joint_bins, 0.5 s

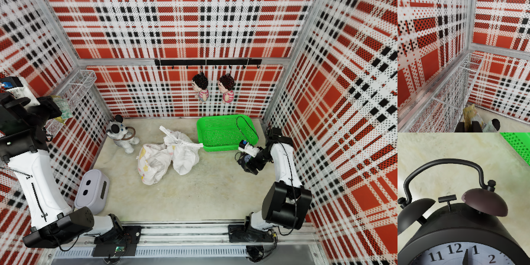R joints -16 85 73 -72 -19 -66, 280 -330 160, 20 29 -94, 77 -64 -3, 87. L joints 30 78 108 -38 12 -3, 345 473 517, 94 32 -14, 33 -94 9, 11. Camera -125 -64 887, 64 -1 -77, -1 -100 0

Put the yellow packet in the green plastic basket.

168 140 151 132 137 177 162 95 103 98 140 117 135 0
